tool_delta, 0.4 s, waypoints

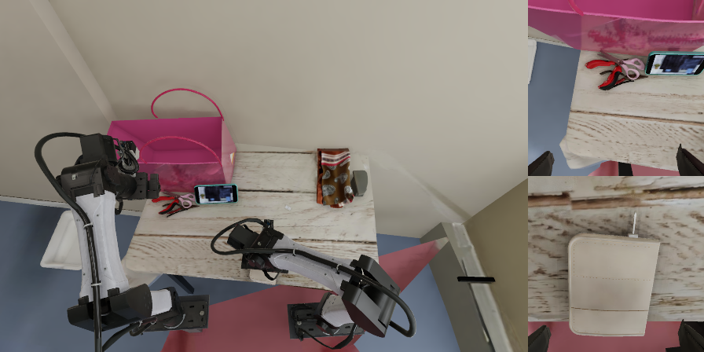R 4 864 259, 3 98 20, 100 -1 -9, 92. L -340 644 392, -2 89 46, 100 -1 7, 92. Camera 944, 0 83 56, 100 0 0

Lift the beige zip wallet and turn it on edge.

R491499508498505508500
